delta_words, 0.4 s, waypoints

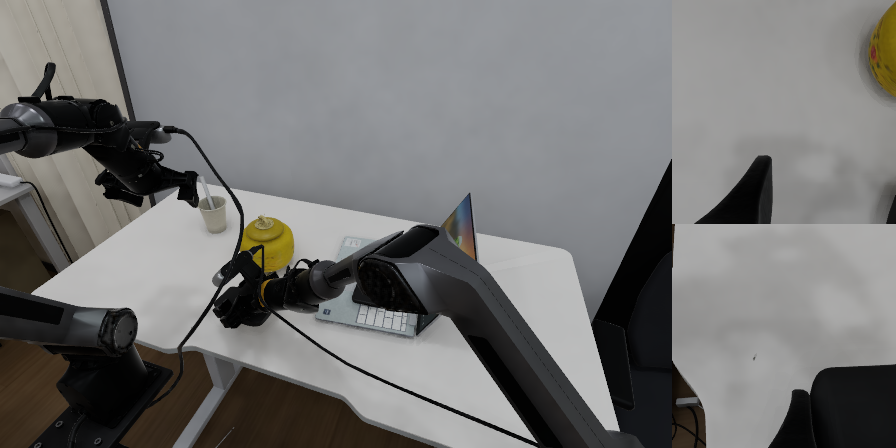R -214 560 520, -73 55 41, 50 1 87, 64. L -313 351 576, 2 85 52, 100 -1 -3, 99. Camera 620, 0 58 82, 100 0 0

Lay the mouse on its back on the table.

R right 2 down 28 tipright 2 close 11 L right 0 tipaway 0 open 1
